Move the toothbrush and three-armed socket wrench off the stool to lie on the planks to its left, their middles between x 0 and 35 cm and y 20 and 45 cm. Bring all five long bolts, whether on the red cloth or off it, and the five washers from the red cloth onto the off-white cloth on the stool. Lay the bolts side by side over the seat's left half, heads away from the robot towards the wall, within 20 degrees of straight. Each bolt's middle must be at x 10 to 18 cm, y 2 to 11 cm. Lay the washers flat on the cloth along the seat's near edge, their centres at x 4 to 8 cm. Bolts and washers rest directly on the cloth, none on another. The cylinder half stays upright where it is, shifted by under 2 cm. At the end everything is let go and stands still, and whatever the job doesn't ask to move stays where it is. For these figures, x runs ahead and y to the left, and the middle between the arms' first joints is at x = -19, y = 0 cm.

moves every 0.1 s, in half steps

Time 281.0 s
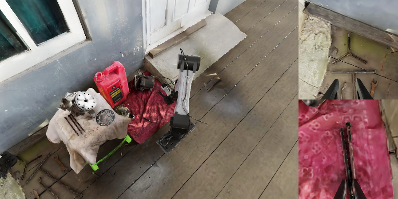C558 R531746404473587542583499555012 L328705287457588521547501588029

R501504493
R501502493
R501504493
R501502493
R501502493
R501504493
R501504493
R501504493
R501502493
R501504493
R501502493
R501502493
R501504493
R501504493
R501502493
R500494486494500500500
R498484479492500500500
R498460479492500500500
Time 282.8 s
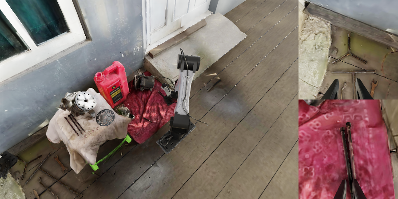C558 R531746402473587541584500555012 L328705287457588521547501588029

R500434483493500502500
R503436508500496500500
R506450531506490497500
R508474532507488498500
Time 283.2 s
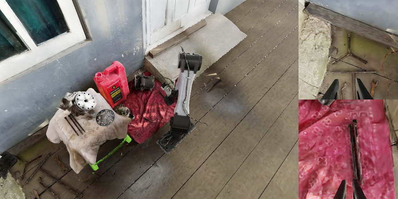C558 R531741399472589537583503555012 L328705287457588521547501588029

R507488530507486498500
R509490534508486500500
R508494535510484501500
R506500528509484503500
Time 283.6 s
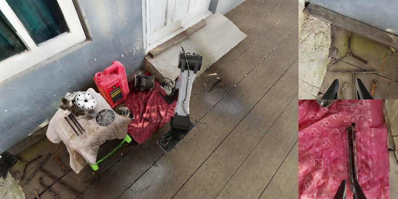C558 R531741401472589537581501559012 L328705287457588521547501588029

R503502517506488503500
R500496514504490504500
R500492514504492504500
R500490517506492506500
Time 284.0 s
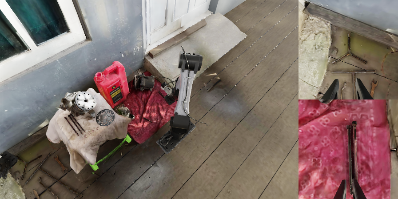C558 R532743401471589536579501562012 L328705287457588521547501588029

R500490517506494506500
R500490517504494504500
R500490517504494504500
R500490517504496504500
R500490517504496504500
R502490516504496504500
R502490516504496504500
R500490517504496504500
R500490517504496504500
R500490517504496504500
R500490517504496504500
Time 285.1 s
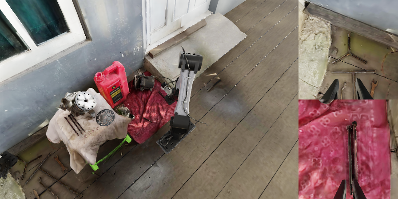C558 R532743401471589536579501562012 L328705287457588521547501588029

R500490517504496504500
R502490513504496504500
R502492507503496503500
R501494504
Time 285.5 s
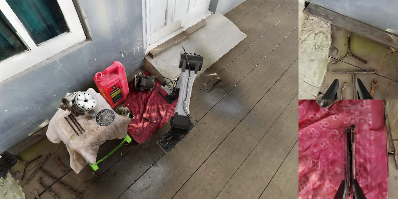C558 R532742403469588536578501563012 L328705287457588521547501588029

R499494504
R499492507
R502494507
R502494507
R502492507
R502494507
R502494507
R499500504503500500511
